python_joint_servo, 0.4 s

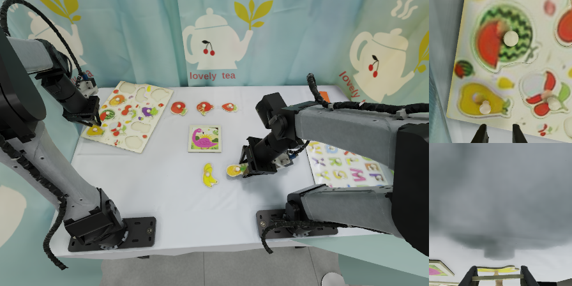R joints 16 70 29 -43 -25 102, 152 -113 33, -3 42 -91, -100 -8 -1, 38. L joints 21 107 73 -54 4 21, 324 339 51, 6 -6 -100, -1 -100 6, 23. Camera -104 3 580, 54 -6 -84, -6 -100 3
right.servo_j([0.277, 1.224, 0.509, -0.752, -0.429, 1.787])
right.gripper.move(0.038)
left.servo_j([0.364, 1.860, 1.270, -0.941, 0.078, 0.372])
left.gripper.move(0.023)

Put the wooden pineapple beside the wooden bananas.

right.servo_j([0.265, 1.261, 0.476, -0.715, -0.430, 1.773])
right.gripper.move(0.027)
left.servo_j([0.388, 1.814, 1.211, -0.858, 0.057, 0.470])
left.gripper.move(0.024)
